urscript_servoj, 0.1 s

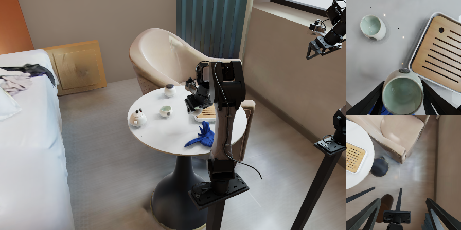R joints -12 76 99 -85 -5 -12, 273 -350 302, 46 0 -89, 2 -100 1, 92. L joints -19 97 70 -39 -8 -21, 378 208 90, 41 1 -91, 6 -100 1, 66. Camera -483 705 761, 75 -33 -58, -41 -91 -1
servoj([-0.2146, 1.3343, 1.7227, -1.4795, -0.0892, -0.2116]) # right
rq_move(0) # right
servoj([-0.3378, 1.6976, 1.2138, -0.6854, -0.1338, -0.3746]) # left
rq_move(71) # left

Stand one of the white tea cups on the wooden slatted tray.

servoj([-0.4347, 1.7709, 1.3285, -0.7438, -0.1931, -0.4790]) # left
rq_move(87) # left
